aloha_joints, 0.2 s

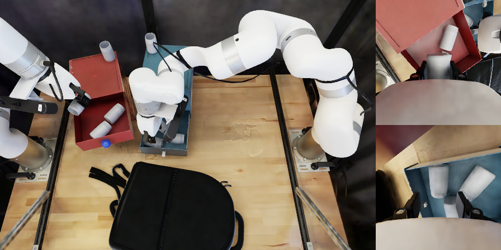R joints -27 36 27 91 -9 59 -164, 47 63 94, -14 1 -99, 94 -30 -14, 57. L joints 12 -55 7 31 0 71 126, 80 272 286, -2 -27 -96, -32 -91 27, 40. Camera -328 -54 946, 43 -1 -90, -4 -100 -1
[0.212, -0.957, 0.123, 0.543, -0.008, 1.234, 2.198, 0.45, -0.467, 0.620, 0.469, 1.581, -0.152, 1.022, -2.858, 0.65]

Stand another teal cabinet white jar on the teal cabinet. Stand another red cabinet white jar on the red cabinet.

[0.212, -0.957, 0.123, 0.543, -0.008, 1.234, 2.198, 0.00, -0.460, 0.647, 0.465, 1.585, -0.165, 0.998, -2.854, 0.54]
